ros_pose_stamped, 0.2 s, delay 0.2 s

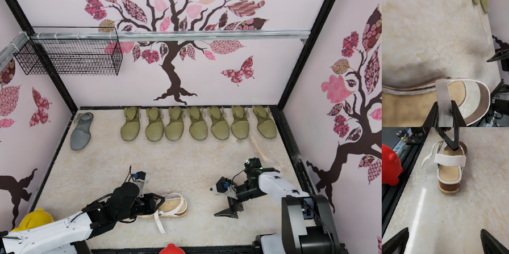R 179 -154 83, -7 84 -54, 100 7 -1, 94. L 187 52 88, 43 -67 -61, -19 -73 66, 17. Camera -124 -50 884, 64 -2 -77, -3 -100 1
right_pose: {position: {x: 0.1786, y: -0.1543, z: 0.0828}, orientation: {x: -0.598, y: -0.641, z: -0.325, w: 0.354}}
right_gripper: {position: 0.0941}
left_pose: {position: {x: 0.1868, y: 0.0519, z: 0.0876}, orientation: {x: 0.897, y: -0.005, z: 0.241, w: 0.370}}
left_gripper: {position: 0.0170}

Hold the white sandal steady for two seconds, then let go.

right_pose: {position: {x: 0.1785, y: -0.1544, z: 0.0829}, orientation: {x: -0.598, y: -0.641, z: -0.324, w: 0.355}}
right_gripper: {position: 0.0952}
left_pose: {position: {x: 0.1795, y: 0.0099, z: 0.0892}, orientation: {x: 0.895, y: 0.068, z: 0.260, w: 0.355}}
left_gripper: {position: 0.0000}
